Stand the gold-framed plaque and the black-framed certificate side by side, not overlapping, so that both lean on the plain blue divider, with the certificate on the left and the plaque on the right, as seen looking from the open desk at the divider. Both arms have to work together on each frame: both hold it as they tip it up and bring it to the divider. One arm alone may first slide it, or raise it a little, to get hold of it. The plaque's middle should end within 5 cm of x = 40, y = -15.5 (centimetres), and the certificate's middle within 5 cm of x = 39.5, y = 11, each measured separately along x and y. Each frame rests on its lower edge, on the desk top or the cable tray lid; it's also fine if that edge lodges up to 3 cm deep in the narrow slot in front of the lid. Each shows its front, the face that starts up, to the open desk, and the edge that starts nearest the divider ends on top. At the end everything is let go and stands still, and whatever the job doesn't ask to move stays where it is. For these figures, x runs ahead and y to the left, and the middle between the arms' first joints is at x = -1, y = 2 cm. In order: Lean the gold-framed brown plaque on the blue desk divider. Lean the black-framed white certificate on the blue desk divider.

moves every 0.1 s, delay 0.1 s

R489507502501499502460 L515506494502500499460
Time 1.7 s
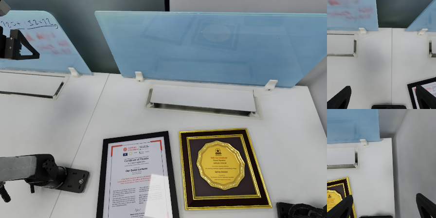C559 R617567306508588546599499485094 L396567335506588547599500488094

R479515505503498504460 L530512489503499497460
R468521507501498507460 L544517482502498496476
R463517509501498509481 L547512481502495495500
R461516511502499510490 L550513482503492494500
R458520511502500512500 L553518482503490493500
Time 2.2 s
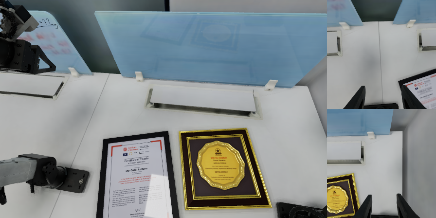C559 R608576307500591541599504489036 L412575329512589544598496481053

R455525510502500514500 L556522480503488492500
R453524511503499515500 L558521481504486490500
R454523511504499516500 L559521483505485489500
R453523511504499517500 L560521485506484488500
R455523510504499517500 L561523486505484488500
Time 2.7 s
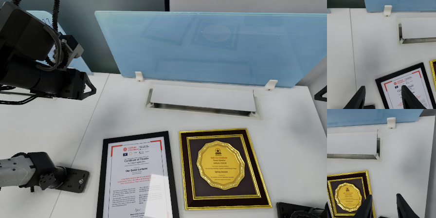C559 R590593309485593534598519492036 L441588316519589542597488480053

R455522509504499518500 L563526488504484487500
R457522508504498518500 L565529489504484487500
R459522507505498518500 L566529488504485486500
R461522504504497519500 L567529487504486485500
R463522502504497519500 L567530487504487484500
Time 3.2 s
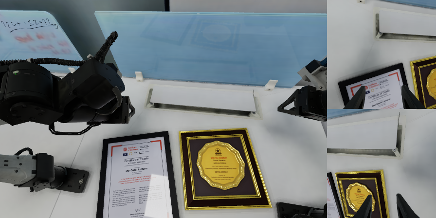C559 R577607308470590530594534493036 L465601307524587544597480487053

R468521499504497519500 L567532487503487483500
R471522496504496519500 L567533487503488483500
R479520492505496518500 L562533488503488482500
R484517489505496517500 L558531489503489482500
R492511487506497514500 L548526492503490483500
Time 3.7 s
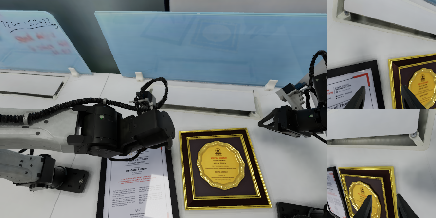C559 R568624302452584525586551493036 L492618298534582547593464495053

R498507487506497512500 L541523495503491484500
R499499494507497509500 L526513500503492488500
R497493499507496506500 L514505503503494492500
R494490503507496505500 L505499505503495495500
R495490503506496504500 L502500505503496498500
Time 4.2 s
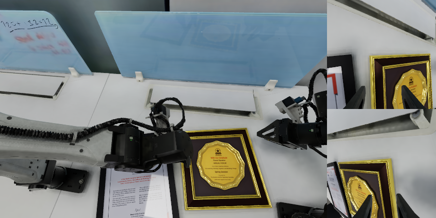C559 R569627298446580526582558494036 L503624295542576549588452500053

R495491502505497503500 L499501504503497500500
R496492501504497503500 L498502504503497500500
R497493501503498502500 L498503503502498501500
R498496500 L498504501
R499498500 L498503500
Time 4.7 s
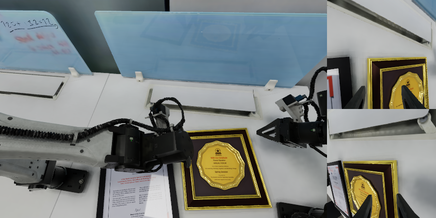C559 R568626298443578528580560498036 L503624296542575552587451502053

L499502500
hold
hold
R498512501 L504513499
R496524501500499500500 L509524498500499500500
R496533501 L509532498
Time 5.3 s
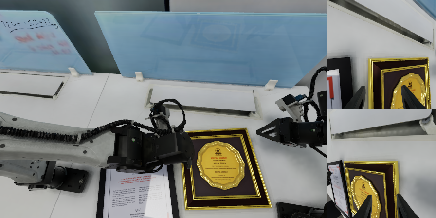C559 R568626299443577529580560499036 L503626296540575552588452502053

R498536501 L506531498
R498529504 L504523500
R498524505 L506516501500499496500
R498519505 L507511501500499496500
R498518503 L505512501
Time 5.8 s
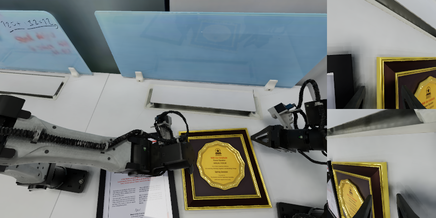C559 R568638298443577528580560498036 L504638296540575553588452502053

R498513502 L502511500
R499512499 L499511499
R500512495496500499500 L496511497498501502500
R500512494495501498500 L495512497498501503500
R500512493495501498500 L495512497498501503500
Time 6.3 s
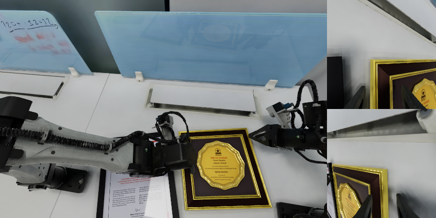C559 R567638301441574531579562502036 L506637297542573555586449502052

R501512492495501498500 L495512497497501504500
R501512492494501498500 L495512497497501504500
R502512491494501498500 L495512497497502504500
R502512491494501497500 L494512497497502504500
R503512490494501497500 L495512496497502504500
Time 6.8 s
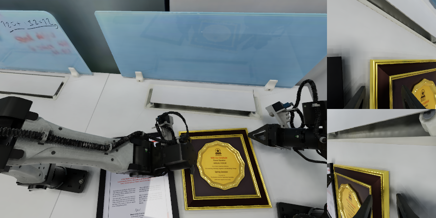C559 R567638301440573532578562503036 L506637297542572555586448502052

R502512491494501497500 L495512496497502504500
R498506490494501497500 L497507496497501504500
R493500490494501497500 L500501497497501504500
R489499490494502497500 L505501497497501504500
R488498492494503498500 L511500497497502503500
R489496493495502500500 L519494496497502498500
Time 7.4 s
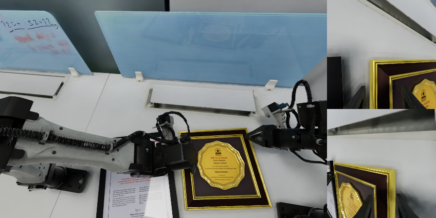C559 R563638300440575529579561504035 L507637297541573555586449503052

R489495494496500503500 L524488495497503493500
R485491491496497507500 L534477493496504486500
R479487487496493511500 L546466491495505479500
R474484484496491514500 L557455489495506473500
R468481482496488517500 L568444488495506466500
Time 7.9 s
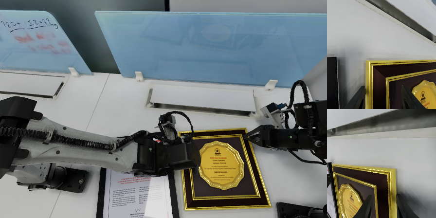C559 R563638300442576530580560501036 L507637297540573555587451503053

R466478482496487518500 L571438488495506464500
R465476482497487519500 L575432488495506461500
R464470483498487520500 L574426489496506460500
R464465484499486520500 L574419489496507459500
R463459484501486520500 L574412490496507458500
R463453486502486521500 L574406490497507457500
R463447490505486521500 L573399490497507456500
R462441496508486522500 L572392491498507456500
R462436500511485522500 L570386491498508455493
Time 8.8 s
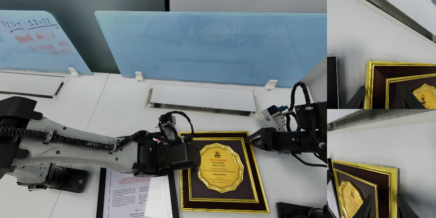C559 R563637295443578526580560499036 L508637297540573555587450503053

R462432503513485523500 L569380491499508455493
R462436505513485523500 L570381491499508455495
R462441506512485522500 L571384491498508455500
R462446506511486522500 L571390491498508455500
R462447506511486522500 L572391491498508455500
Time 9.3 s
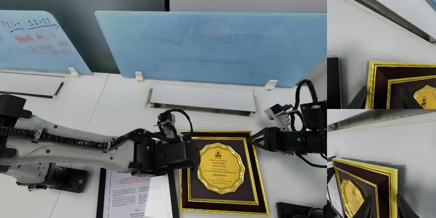C559 R563633295442577526580560499036 L507634297541573555587451502048

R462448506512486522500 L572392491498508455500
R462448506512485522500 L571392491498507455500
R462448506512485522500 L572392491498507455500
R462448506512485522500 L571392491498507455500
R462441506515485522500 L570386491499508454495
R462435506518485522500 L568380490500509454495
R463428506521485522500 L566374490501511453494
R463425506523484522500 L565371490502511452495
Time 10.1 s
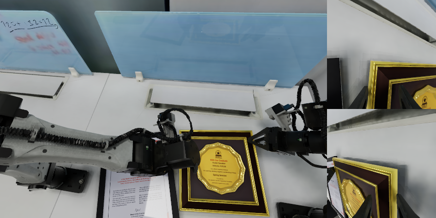C559 R563630295442576529580560502036 L507632297541573555587451500044

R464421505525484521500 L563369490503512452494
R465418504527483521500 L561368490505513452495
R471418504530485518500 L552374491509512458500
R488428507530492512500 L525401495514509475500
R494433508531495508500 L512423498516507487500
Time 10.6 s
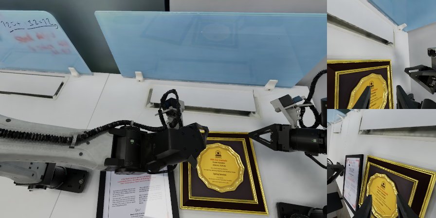C559 R556613294428560536569569523036 L520606295567552552566426489038

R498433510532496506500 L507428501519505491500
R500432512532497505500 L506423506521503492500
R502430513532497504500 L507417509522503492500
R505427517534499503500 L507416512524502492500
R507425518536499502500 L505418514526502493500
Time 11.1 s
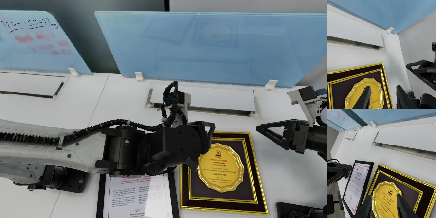C559 R556601295426549547567564538036 L521598296569545557568432473038

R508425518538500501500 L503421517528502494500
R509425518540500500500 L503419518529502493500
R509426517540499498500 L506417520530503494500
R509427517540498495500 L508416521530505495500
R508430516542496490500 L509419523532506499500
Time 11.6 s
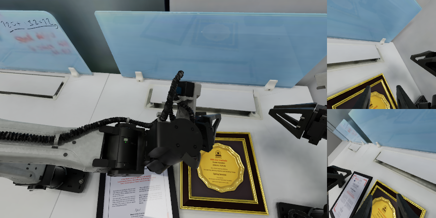C559 R560589302429535561569550552036 L523588299570533563569448450038

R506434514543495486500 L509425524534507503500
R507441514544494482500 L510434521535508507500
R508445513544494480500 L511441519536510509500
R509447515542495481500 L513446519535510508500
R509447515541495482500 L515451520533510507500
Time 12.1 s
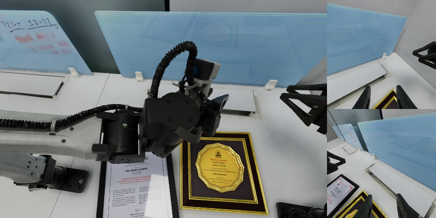C559 R564579309431523569573513567036 L526576308572520567570484430038

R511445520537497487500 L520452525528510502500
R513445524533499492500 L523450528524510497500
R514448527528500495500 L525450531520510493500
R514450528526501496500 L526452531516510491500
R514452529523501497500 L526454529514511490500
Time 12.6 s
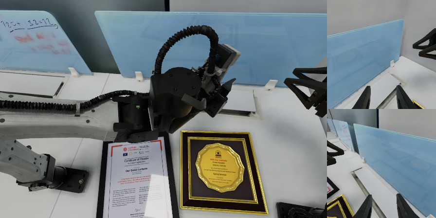C559 R570576320434516574574495567036 L533573320575513565565508424038

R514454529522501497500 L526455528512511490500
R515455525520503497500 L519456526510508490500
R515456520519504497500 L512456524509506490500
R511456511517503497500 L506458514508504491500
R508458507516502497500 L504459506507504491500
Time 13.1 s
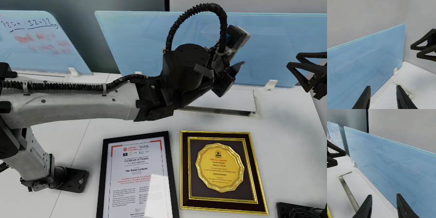C559 R574575329437512577576490564036 L539572331578509562561511422038

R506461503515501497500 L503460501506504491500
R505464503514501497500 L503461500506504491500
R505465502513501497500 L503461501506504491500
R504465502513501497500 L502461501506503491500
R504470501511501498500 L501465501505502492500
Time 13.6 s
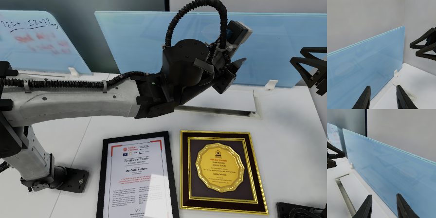C559 R575570331438508578577486562036 L540568330580505560559511420038

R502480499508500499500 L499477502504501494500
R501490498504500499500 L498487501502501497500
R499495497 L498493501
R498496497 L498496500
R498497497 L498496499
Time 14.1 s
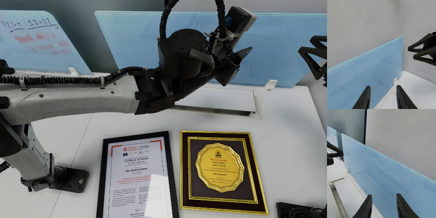C559 R576565331439503579577480561036 L540563331581500559559511420038

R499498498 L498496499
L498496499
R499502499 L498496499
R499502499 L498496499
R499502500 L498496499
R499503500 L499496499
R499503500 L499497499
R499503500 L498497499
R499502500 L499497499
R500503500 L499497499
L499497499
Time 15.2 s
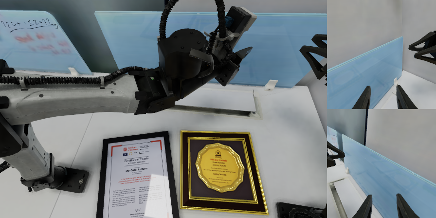C559 R576564331439503579577480561036 L540563331581500559559511420038

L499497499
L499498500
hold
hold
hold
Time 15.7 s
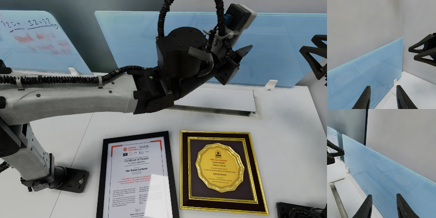C559 R576565331438503579577480561036 L540562331581499559559511420038

L500502500
R498513490493502502500 L491515490494497500515
R495526480486503504500 L482528481488495501515
R494543468477506506500 L470547470481491501508
R493559463469508509500 L466558462475489501500
R494571464462511510500 L463567461471486501500
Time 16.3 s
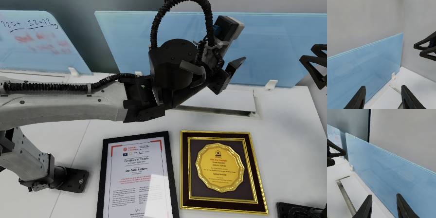C559 R574568323438508578577486562036 L534568325579505562562503421052

R496578465457513511500 L460571466468484501500
R499580467455514511500 L458572471467482501500
R500580467454515511500 L458573474467481502500
R501578469454515510500 L459572476467480503500
R501575469455515510500 L460572477467480504500
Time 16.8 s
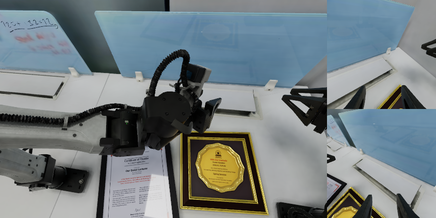C559 R569591308443539572582525552036 L521590308569531566572473437052

R502572471455515509500 L460572479466480505500
R502569472456515509500 L460571481467481505500
R502566475456514509500 L461570483467481506500
R502565476456514509500 L463568483467482506500
R502564478456513508500 L467566483466484506500
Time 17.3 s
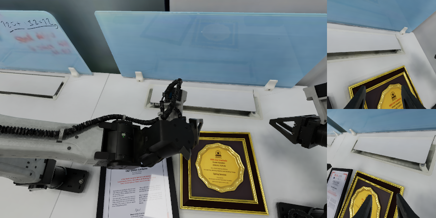C559 R569610300446564555583552522036 L511608302556556561582452468052

R501559478458512508500 L469567483465485507500
R501542482469509506500 L474557487474489508500
R500524486481506505500 L478547492483492509500
R499512490490504504500 L481540497491495510500
R499509492493503503500 L482536499495497510500
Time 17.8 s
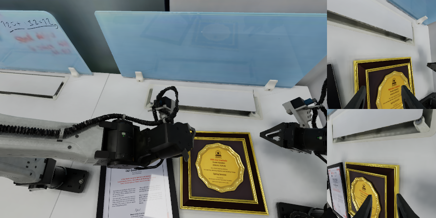C559 R569623296446576536581559497036 L508615297553569549582444490052

R500509492494502502500 L483535501497497511500
R500509493494502502500 L483534501497498511500
R500509493494502502500 L486530501498498510500
R500508493495501501500 L489522501499499507500
R500506495497501500500 L494511500500500504500
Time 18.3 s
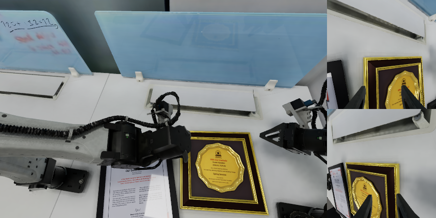C559 R569624294445577534580560493036 L504624296546575548587450494052

R500503497 L499502500
hold
L501498501
L502498501
L502498501
L501498501
L502498500
L502498500
L502498500
L502498500
L502498500
L502498500
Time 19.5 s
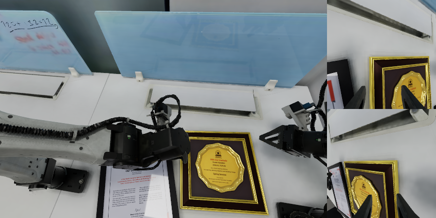C559 R569625294445577533579560491036 L503625296545575548587452494052

L502498501
L502498500
L502498500
L502497500
R498511502500499500500 L505509499
R496522502 L509521498500499500500
R496530503 L508529498
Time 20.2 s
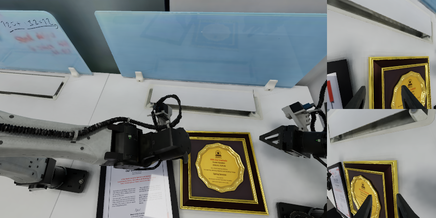C559 R569628293446577533580560490036 L504627297544576548588453494052

R496530505 L507529498
R497523509504499500500 L506521499501499495500
R497518512505499500500 L503519499501498495500
R497513512505499500500 L499520498500499497500
R497511510504499501500 L498518498
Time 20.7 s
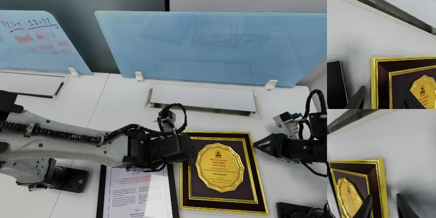C559 R569638293446578531580560490036 L506637297544576548588453494052

R498508506503499500500 L498512498
R499509501 L498508497
R499509497 L496507497
R499509496 L495508497
R500509496497499499500 L494508497
